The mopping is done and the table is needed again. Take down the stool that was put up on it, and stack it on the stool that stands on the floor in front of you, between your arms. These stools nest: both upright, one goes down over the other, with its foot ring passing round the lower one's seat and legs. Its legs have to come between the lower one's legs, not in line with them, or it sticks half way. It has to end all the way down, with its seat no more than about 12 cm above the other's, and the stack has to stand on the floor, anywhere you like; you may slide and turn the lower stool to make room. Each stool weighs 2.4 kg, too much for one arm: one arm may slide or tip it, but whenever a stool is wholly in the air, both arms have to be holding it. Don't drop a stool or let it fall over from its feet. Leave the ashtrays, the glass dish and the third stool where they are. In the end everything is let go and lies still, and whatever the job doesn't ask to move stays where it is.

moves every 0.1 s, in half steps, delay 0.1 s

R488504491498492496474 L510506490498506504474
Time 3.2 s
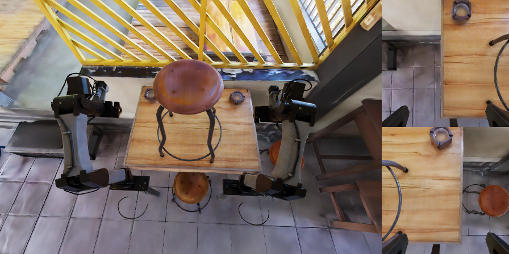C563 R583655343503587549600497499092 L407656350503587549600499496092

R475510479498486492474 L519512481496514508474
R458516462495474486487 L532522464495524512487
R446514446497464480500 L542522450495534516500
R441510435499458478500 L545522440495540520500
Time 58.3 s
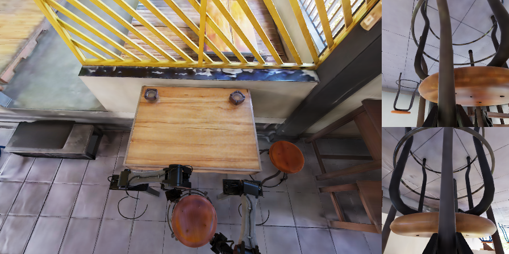C563 R532805211458584534440502420021 L476798259518586452591504540021

R490480492505496520490 L468514499504518502490
R488480499507500522490 L470512497504518500490
R486482509511502522490 L474512497502518500490
R487482513511504522490 L478512499502518498490
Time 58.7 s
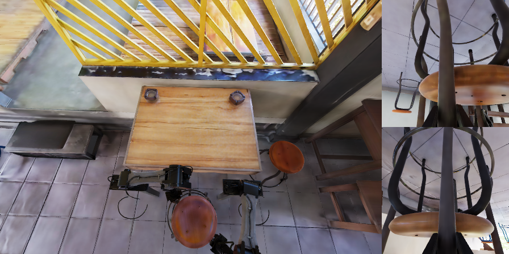C563 R532804209458584534439502420021 L476798258518585451592504539021

R487484517511502522490 L474512501504516498490
R489484523511500524490 L472514503506516500490
R489486523511498524490 L470514503506514500490
R489486523511498524490 L472514503506514500490
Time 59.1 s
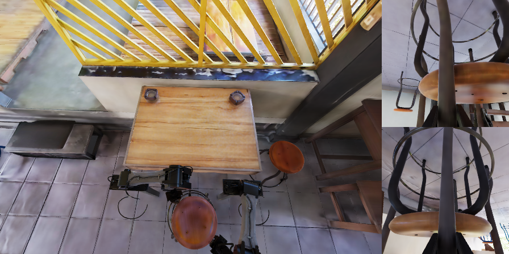C563 R531804208458584535439502421021 L477798257518584450592503539021

R489486523511500524490 L472514503506514500490
R489486523511500524490 L474514505506514500490
R487486523511500524490 L474514505506514500490
R487484521511500524490 L478510503506514500490
R485480519509500522490 L478508503506514500490
R483478517509502522490 L476508503504514500490
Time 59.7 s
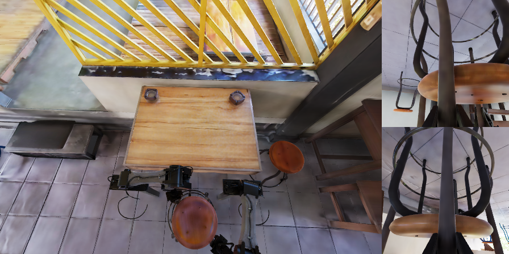C563 R533805209458584536439503421021 L477798257519584450592502538021

R479478515507502522490 L474508505504514502490
R479478513505502522490 L474508503504512502490
R479478513505500520490 L472510501504510504490
R478480511507498520490 L472510501504508506490
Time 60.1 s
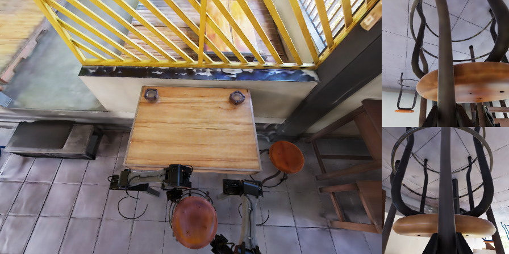C563 R533805209458583536438503422021 L478798258520584449593500537021

R478480511507498520490 L474508501504508506490
R478480511507498518490 L474508501504506506490
R478482511507498518490 L476508503506506506490
R478482509507498516490 L476510505506504508490
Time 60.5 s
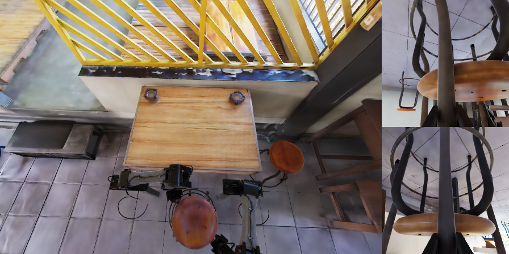C563 R533805209457583536438502422021 L477798257520583448594500535022

R478484509507498514490 L478510505506504508490
R478484509507496514490 L478508507506502508490
R478484509507496512490 L482508507506502508490
R480486509505496512490 L482508509508500508490
